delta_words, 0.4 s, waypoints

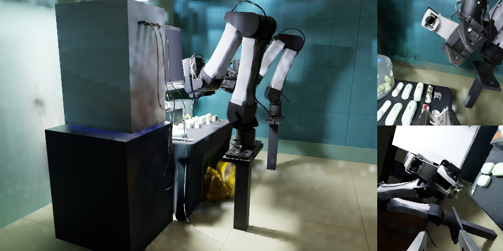R 151 82 1319, -55 0 -83, -35 91 23, 36. L 79 102 1224, 36 12 93, 93 -17 -34, 19. Camera 270, 0 21 98, 100 0 0

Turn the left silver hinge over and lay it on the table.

R right 18 down 5 away 29 tipaway 17 cw 3 tipleft 23 open 1 L left 7 down 46 near 2 tipnear 28 ccw 12 tipleft 1 close 2
